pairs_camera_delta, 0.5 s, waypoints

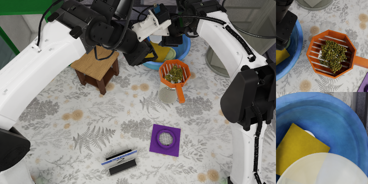R 85 -213 732, -40 -2 91, -6 -100 -5, 63. L 36 -111 550, 63 12 76, 41 79 -46, 35. Camera 709, 2 -49 -87

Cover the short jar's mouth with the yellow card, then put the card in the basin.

R: position x=-1 y=+8 z=+18 rotation rx=+0.3 ry=+0.1 rz=+0.6 grip=-23 | L: position x=+1 y=+3 z=+15 rotation rx=-0.1 ry=-1.3 rz=+6.0 grip=+1
